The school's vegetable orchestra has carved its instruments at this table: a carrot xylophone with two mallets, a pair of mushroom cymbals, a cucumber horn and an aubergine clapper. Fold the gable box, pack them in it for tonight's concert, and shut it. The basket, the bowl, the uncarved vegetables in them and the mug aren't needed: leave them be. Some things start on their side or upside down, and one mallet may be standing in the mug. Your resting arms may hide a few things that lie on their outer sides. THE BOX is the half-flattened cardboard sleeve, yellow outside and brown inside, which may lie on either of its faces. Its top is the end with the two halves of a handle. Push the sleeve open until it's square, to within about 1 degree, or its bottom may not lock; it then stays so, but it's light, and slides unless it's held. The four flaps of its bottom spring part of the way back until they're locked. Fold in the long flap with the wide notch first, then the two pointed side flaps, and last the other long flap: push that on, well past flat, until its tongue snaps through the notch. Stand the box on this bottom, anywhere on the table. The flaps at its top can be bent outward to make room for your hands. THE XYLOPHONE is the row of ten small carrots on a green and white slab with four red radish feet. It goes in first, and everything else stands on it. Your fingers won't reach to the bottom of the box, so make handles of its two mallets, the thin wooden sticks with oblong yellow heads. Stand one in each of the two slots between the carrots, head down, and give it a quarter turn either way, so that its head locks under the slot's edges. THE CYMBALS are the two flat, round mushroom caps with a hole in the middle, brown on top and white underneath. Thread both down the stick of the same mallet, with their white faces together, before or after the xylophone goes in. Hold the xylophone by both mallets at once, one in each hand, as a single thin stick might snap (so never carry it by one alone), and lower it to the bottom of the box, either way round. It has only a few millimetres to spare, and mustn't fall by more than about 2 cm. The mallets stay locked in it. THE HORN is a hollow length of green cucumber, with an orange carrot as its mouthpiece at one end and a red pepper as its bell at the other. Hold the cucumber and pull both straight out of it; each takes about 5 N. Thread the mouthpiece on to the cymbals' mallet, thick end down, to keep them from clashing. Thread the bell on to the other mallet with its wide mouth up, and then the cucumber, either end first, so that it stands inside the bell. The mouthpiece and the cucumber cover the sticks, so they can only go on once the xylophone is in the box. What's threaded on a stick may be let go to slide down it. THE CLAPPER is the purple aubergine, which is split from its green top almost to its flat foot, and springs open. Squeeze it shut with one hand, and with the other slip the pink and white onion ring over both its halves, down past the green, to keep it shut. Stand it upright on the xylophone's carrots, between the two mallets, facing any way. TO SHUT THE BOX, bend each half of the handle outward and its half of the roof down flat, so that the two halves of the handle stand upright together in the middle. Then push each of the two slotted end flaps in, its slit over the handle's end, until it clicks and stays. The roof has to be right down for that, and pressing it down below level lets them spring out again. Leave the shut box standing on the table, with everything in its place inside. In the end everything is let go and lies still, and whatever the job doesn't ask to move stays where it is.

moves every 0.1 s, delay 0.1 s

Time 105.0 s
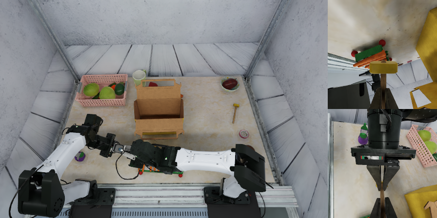C556 R456690323427556540527469591006 L451707331570571501529470591009

L500499501500500500519
R497491504501503503494 L496503502500499503500
R494487505502503505494 L494504503500499504500
R494487506502503505494 L494505502500499504500
